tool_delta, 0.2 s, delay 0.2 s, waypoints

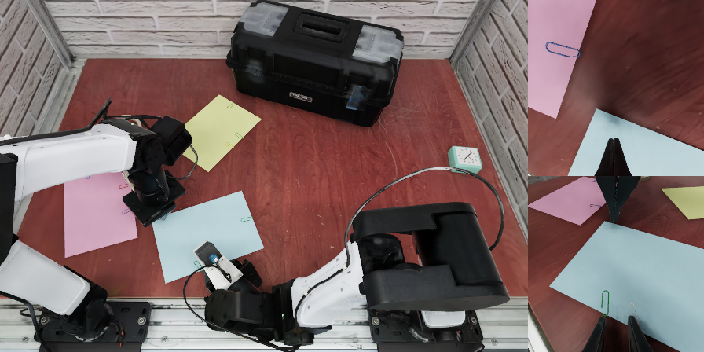R -99 683 212, -60 50 63, 72 -2 70, 23. L -215 673 326, -8 100 -2, 72 7 69, 0. Camera 707, 0 85 53, 100 0 0

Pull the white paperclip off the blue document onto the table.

R504500498499502502501 L500500500500499500500
